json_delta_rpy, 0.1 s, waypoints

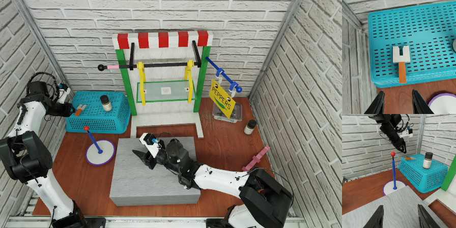R 250 66 235, 47 87 -13, 88 -47 0, 46. L 482 443 182, 58 -7 -81, -15 -99 -2, 37. Camera -115 -57 903, 62 0 -78, 0 -100 1

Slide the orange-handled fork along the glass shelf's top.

{"right": {"position": {"x": 0.2, "y": 0.1, "z": -0.1}, "rotation": {"roll": 0.0, "pitch": -0.1, "yaw": -0.2}, "grip": 0.52}, "left": {"position": {"x": 8.5, "y": -5.9, "z": -14.1}, "rotation": {"roll": -2.5, "pitch": 2.4, "yaw": 1.5}, "grip": 0.42}}
